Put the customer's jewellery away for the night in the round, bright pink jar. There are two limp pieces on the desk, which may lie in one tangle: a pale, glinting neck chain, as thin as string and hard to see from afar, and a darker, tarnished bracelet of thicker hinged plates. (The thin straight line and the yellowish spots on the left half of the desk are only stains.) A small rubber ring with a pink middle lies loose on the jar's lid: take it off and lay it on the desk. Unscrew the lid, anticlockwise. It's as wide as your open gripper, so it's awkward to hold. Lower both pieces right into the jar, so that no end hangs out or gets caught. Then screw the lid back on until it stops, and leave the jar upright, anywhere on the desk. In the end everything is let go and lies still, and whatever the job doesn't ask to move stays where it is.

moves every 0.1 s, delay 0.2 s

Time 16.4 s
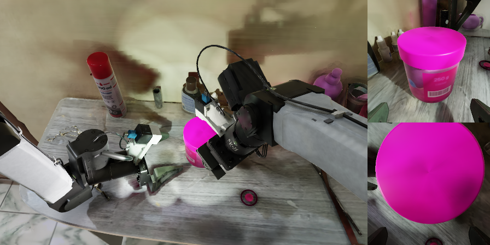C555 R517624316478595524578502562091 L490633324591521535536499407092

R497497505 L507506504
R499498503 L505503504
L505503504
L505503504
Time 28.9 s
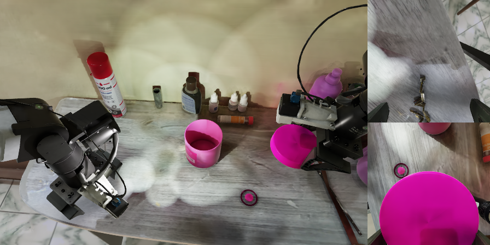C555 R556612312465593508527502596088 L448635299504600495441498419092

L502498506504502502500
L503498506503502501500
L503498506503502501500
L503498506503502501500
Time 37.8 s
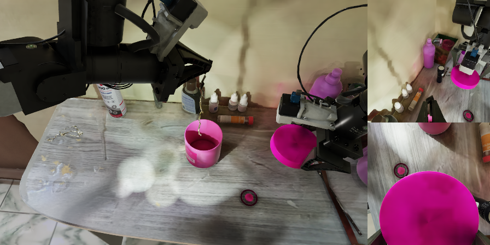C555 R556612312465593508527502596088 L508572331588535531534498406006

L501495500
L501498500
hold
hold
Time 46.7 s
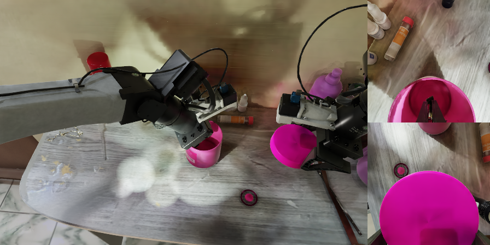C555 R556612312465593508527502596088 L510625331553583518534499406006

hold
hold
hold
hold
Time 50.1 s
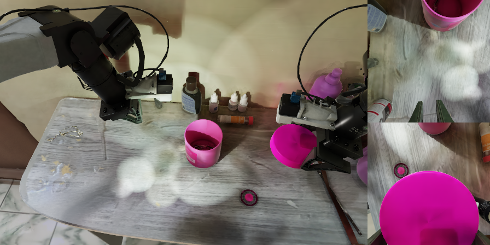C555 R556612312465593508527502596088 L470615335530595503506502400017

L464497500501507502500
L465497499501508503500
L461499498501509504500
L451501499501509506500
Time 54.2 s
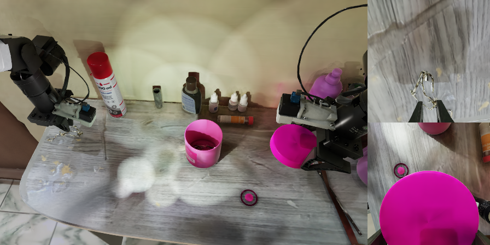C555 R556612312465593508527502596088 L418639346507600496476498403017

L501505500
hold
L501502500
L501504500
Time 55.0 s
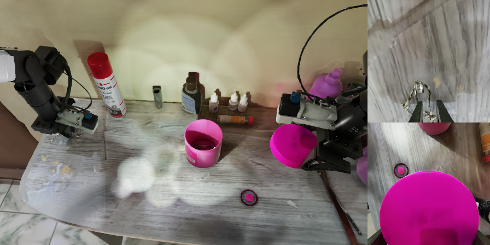C555 R556612312465593508527502596088 L417644345507600498477499403017

L500502499
L501502499
L501502499
L500502499
L500502499
L500502499
L501502499
L501502499499499502484
L500502499500499502483
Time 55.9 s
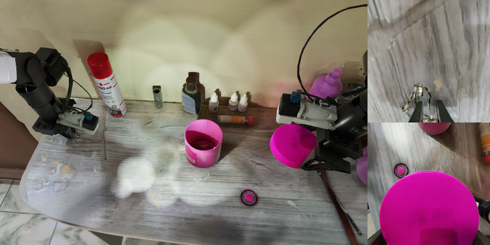C555 R556612312465593508527502596088 L417645345507600498477499403017

L500502498
L499502498
L499502498
L499502498
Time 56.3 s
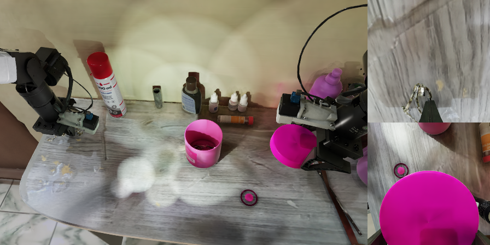C555 R556612312465593508527502596088 L417645346507600498478500403002

L498502498
L498502498
L498485498499498504499
L498467499500497505499
L501449503502494498499
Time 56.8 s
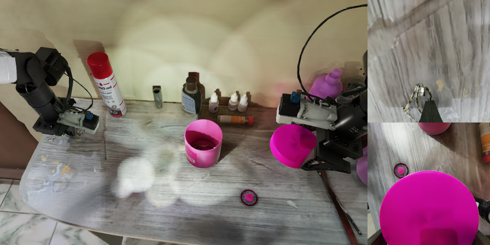C555 R556612312465593508527502596088 L417645345507600498478499402002

L508434513507492488499
L511425513509491480499
L513421513509489475499
L513422510508489473500
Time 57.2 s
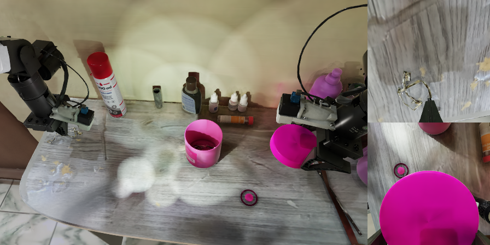C555 R556612312465593508527502596088 L416636342507599491483492402002

L515423507507489472500
L516423506507489471500
L515421505507489471499
L515420504507489471500
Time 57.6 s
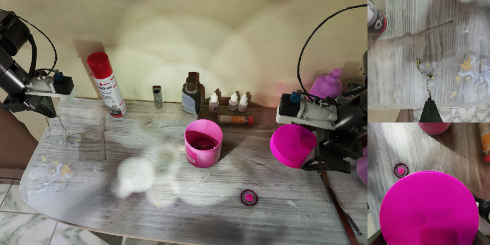C555 R556612312465593508527502596088 L417618343530595493495495400002

L515419503508490471499
L515425503508491473499
L514430501508492476499
L511447500508495482499
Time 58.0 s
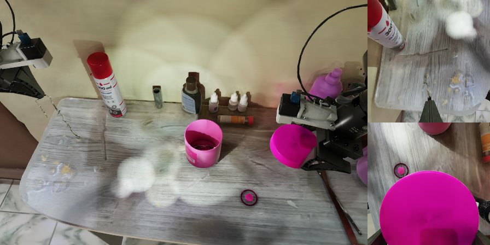C555 R556612312465593508527502596088 L419600343552585498506494400002

L509461500507497488500
L507470499507498493499
L505473499507499495499
L504475499507499496499
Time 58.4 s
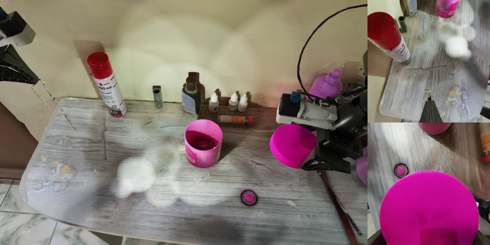C555 R556612312465593508527502596088 L421591344564577502511493401002

L504475499507500496499
L503478498506500497499
L501485498504500498499
L500495499
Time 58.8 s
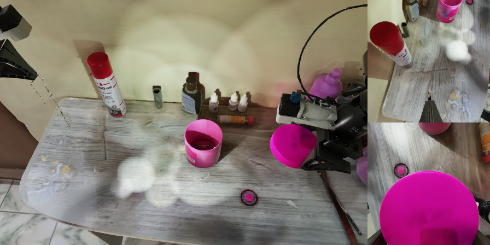C555 R556612312465593508527502596088 L422587344566575505511496401002

hold
L499503500
L499503500
L499503501
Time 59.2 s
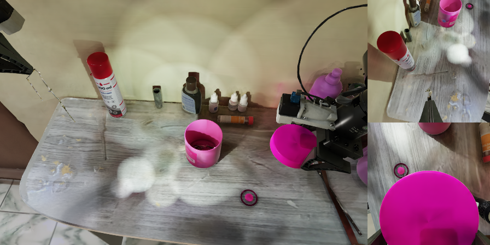C555 R556612312465593508527502596088 L422584343567574507511499401002

L500503500
L500502500
L500502500
L500502501
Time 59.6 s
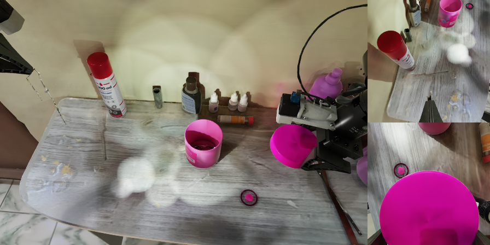C555 R556612312465593508527502596088 L422584343567574507512499401002

L500502501
L500502501
L500502501
L500502501
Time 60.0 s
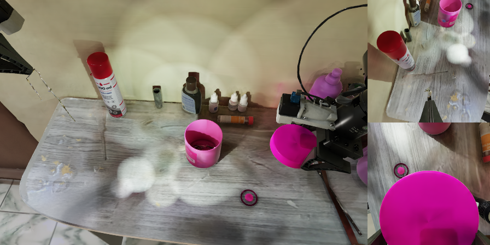C555 R556612312465593508527502596088 L422584343567574507512499401002

L500502501
L500502501
L500502501
L500502501
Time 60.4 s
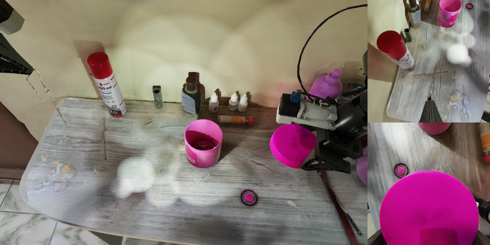C555 R556612312465593508527502596088 L422584343567574507512499401002

hold
hold
hold
hold
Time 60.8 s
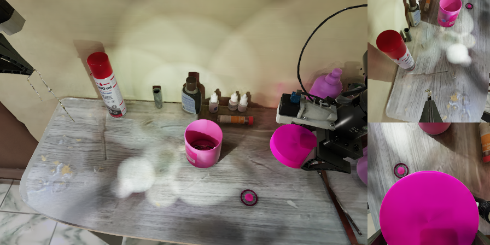C555 R556612312465593508527502596088 L422584344567574507512498401002

hold
hold
hold
hold
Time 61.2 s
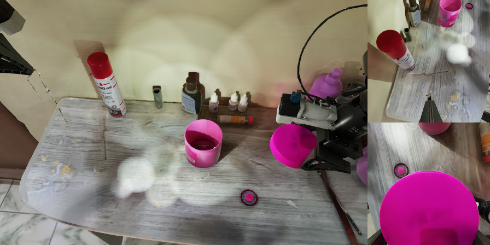C555 R556612312465593508527502596088 L422584344567574507512498401002

hold
hold
hold
hold
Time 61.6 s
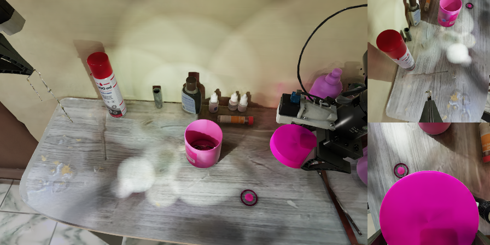C555 R556612312465593508527502596088 L422584344567574507512498401002

hold
hold
hold
hold
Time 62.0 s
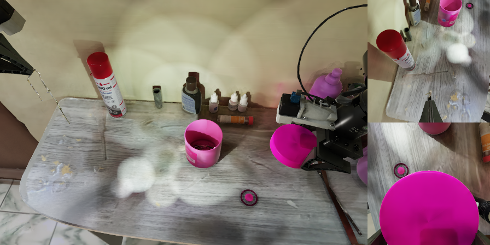C555 R556612312465593508527502596088 L422584344567574507512499401002

hold
hold
hold
hold
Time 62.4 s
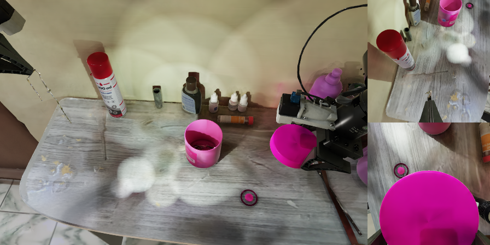C555 R556612312465593508527502596088 L422584344567574507512499401002

hold
hold
hold
hold
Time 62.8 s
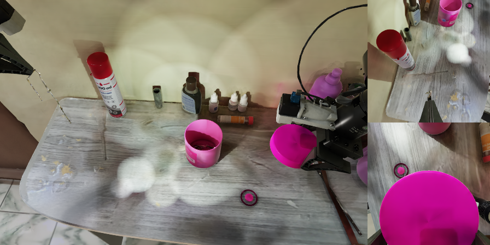C555 R556612312465593508527502596088 L422584344567574507512499401002

hold
hold
hold
hold
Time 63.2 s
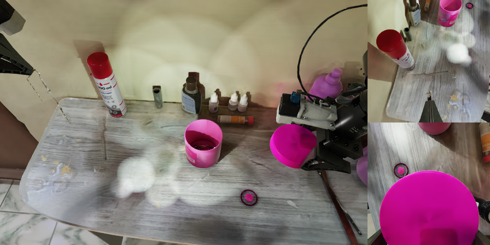C555 R556612312465593508527502596088 L422584344567574507512499401002

hold
hold
hold
hold
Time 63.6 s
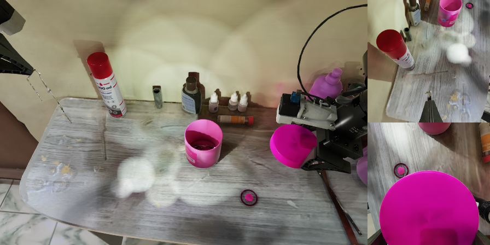C555 R556612312465593508527502596088 L422584344567574507512499401002

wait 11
L503490499501498497499
L506479499502497494499
L515468497502496490499
L523460495503495488499
L533463491502495488499
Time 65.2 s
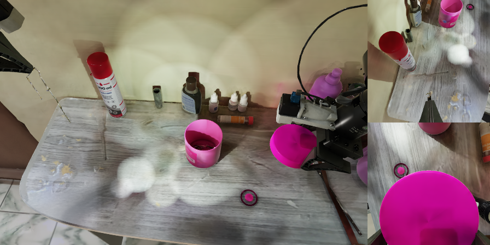C555 R556612312465593508527502596088 L422583344568573508513499401002

L543464487503496490499
L534472485501497492499
L533484482497497494499
L536495485495497496500
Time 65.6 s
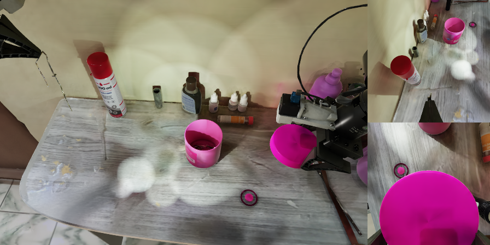C555 R556612312465593508527502596088 L431574345573566514516504401002

L539498484494498497499
L539498482495496496499
L538497483497494495499
L537497481496494495499
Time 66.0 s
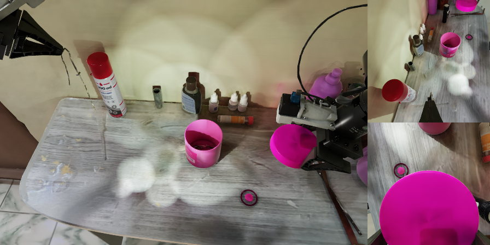C555 R556612312465593508527502596088 L444572343576563514515503401002

L537498481495493494499
L537500483495492493499
L535501483495492494499
L535501483494492494499
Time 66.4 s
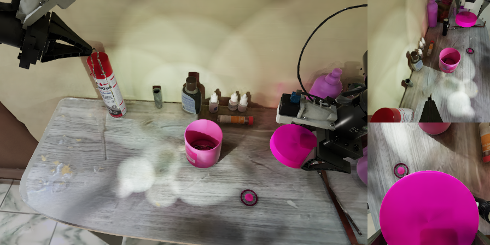C555 R556612312465593508527502596088 L458571340580557517517505402002

L535501485495492494499
L533501486496492494499
L533502486496492494499
L534501487497492494499
